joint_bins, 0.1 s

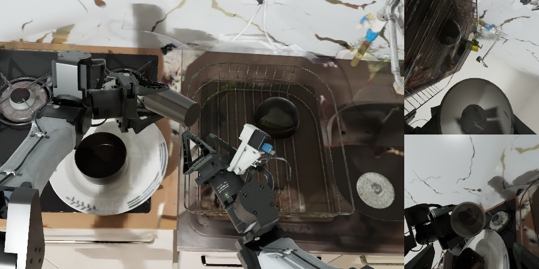R joints 27 80 22 61 -2 49, 352 -44 214, 87 48 4, 34 -56 -76, 91. L joints -6 106 75 -4 64 -85, 437 33 212, 26 -93 -25, 51 -9 86, 58. Camera -14 2 915, 47 -6 -88, -1 -100 7

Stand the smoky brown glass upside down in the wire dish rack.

128 135 136 126 128 128 255 128 128 128 128 128 128 116
